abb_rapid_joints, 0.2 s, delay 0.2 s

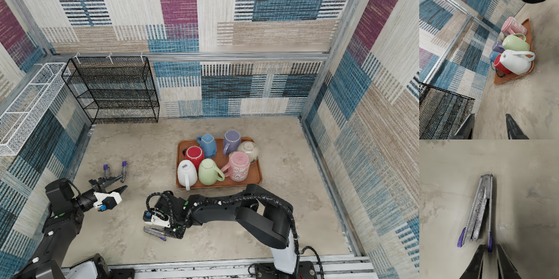R joints 65 110 66 -20 -8 -16, 161 98 23, 5 45 -89, 99 -12 0, 16. L joints 23 59 23 4 70 89, 275 249 180, 64 -75 -18, -49 -21 -84, 39. Camera -123 -58 883, 64 -1 -77, -3 -100 -2
T_ROB_R: MoveAbsJ [65.0,109.7,65.7,-20.0,-7.5,-16.5], vmax, fine, tool0;
T_ROB_R: g_MoveTo 15.6;
T_ROB_L: MoveAbsJ [23.2,58.9,23.0,4.4,69.8,89.5], vmax, fine, tool0;
T_ROB_L: g_MoveTo 39.1;

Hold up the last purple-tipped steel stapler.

T_ROB_R: MoveAbsJ [65.1,112.7,67.4,-19.3,-8.0,-16.7], vmax, fine, tool0;
T_ROB_R: g_MoveTo 16.0;
T_ROB_L: g_MoveTo 39.8;
